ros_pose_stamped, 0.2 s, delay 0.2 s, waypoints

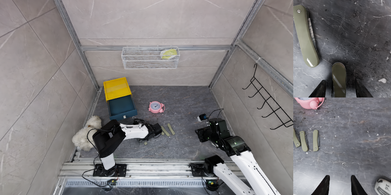R 189 -253 168, 62 17 -77, 26 -97 0, 33. L 212 115 19, 33 26 -91, 62 -78 0, 44. Camera -135 70 875, 65 1 -76, 0 -100 -1
right_pose: {position: {x: 0.1894, y: -0.2525, z: 0.1682}, orientation: {x: -0.933, y: -0.125, z: -0.336, w: 0.044}}
right_gripper: {position: 0.0334}
left_pose: {position: {x: 0.2123, y: 0.1146, z: 0.0186}, orientation: {x: -0.923, y: -0.321, z: -0.201, w: 0.069}}
left_gripper: {position: 0.0438}

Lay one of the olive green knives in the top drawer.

right_pose: {position: {x: 0.1892, y: -0.2525, z: 0.1674}, orientation: {x: -0.934, y: -0.120, z: -0.334, w: 0.040}}
right_gripper: {position: 0.0330}
left_pose: {position: {x: 0.2125, y: 0.1178, z: 0.0149}, orientation: {x: -0.924, y: -0.314, z: -0.204, w: 0.072}}
left_gripper: {position: 0.0428}
